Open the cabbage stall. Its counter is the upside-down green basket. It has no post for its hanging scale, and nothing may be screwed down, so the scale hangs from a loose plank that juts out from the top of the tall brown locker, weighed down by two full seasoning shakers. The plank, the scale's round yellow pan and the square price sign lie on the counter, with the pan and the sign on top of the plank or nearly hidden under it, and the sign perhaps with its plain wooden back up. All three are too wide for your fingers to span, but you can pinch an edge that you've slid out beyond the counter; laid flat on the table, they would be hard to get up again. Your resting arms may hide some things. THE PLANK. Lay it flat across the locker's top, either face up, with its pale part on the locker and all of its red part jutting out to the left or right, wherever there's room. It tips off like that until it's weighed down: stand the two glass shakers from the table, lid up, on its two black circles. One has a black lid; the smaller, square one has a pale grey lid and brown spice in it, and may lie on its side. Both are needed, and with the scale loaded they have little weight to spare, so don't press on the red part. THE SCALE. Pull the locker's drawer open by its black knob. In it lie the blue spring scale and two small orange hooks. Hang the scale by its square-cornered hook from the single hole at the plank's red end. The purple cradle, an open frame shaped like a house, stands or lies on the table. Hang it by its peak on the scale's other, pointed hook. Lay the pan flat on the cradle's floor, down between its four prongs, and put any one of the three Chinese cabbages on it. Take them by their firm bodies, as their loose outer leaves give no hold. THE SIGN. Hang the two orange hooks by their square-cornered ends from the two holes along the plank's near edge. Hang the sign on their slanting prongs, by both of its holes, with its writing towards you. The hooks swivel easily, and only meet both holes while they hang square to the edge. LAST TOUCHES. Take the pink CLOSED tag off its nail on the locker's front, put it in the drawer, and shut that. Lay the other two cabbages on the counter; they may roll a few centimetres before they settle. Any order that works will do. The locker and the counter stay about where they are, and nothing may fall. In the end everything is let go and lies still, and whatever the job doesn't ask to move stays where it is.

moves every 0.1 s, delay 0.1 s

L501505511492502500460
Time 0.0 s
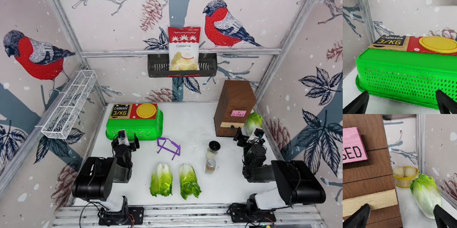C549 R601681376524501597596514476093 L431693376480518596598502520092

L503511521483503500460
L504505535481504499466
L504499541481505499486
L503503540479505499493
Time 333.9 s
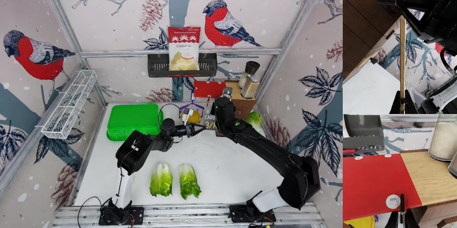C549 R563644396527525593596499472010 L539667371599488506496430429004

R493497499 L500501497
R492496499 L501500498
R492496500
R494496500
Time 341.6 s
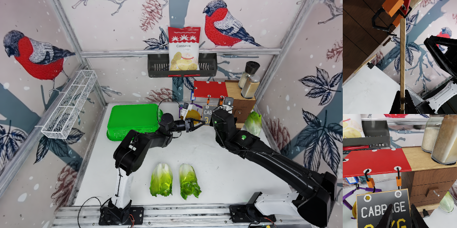C549 R557639376524524594597500475026 L538661374599488504494428431004

L500503501
L500502500
L500502500
L500502500
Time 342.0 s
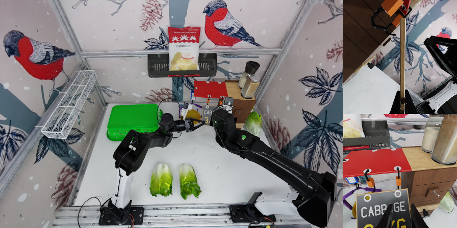C549 R557639376524524594597500475026 L538661374599488504494428431004

L500502500
L500502500
L500502500
L500502500
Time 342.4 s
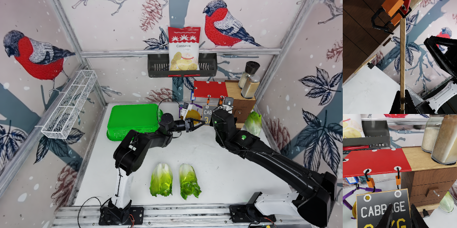C549 R557639376524524594597500475026 L538661374599488504494428431004

L500502500
L500502500
L500502500
L500502500
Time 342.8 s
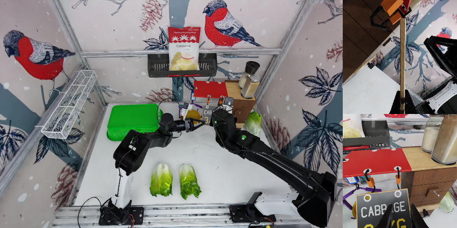C549 R557639376524524594597500475026 L538661374599488504494428431004

L500502500
L500502500
L500502500
L500502500
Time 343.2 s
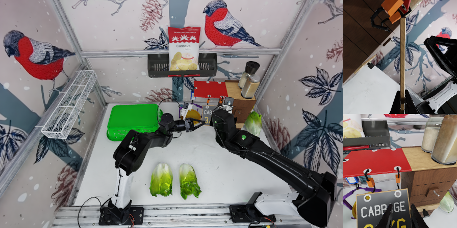C549 R557639376524524594597500475026 L538661374599488504494428431004

L500502500
hold
L500502500
hold
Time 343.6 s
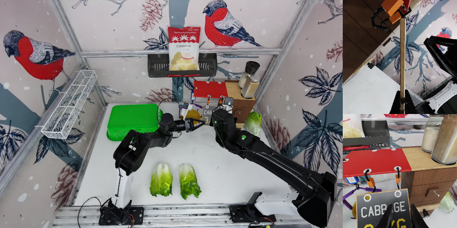C549 R557639376524524594597500475026 L538661374599488504494428431004

hold
hold
hold
hold
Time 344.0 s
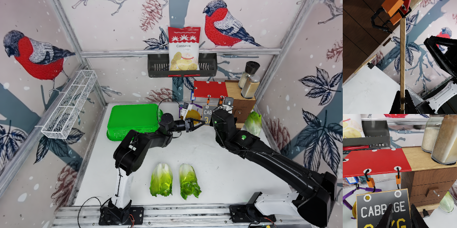C549 R557639376524524594597500475026 L538661374599488504494428431004

hold
hold
hold
hold
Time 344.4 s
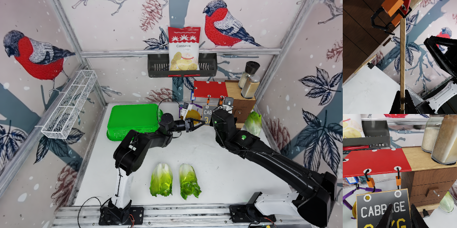C549 R557639376524524594597500475026 L538661374599488504494428431004

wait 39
L500501501502502500496
L500502502505503500496
L499503504506504500496
L499500506508505499496
L499494506510505497496
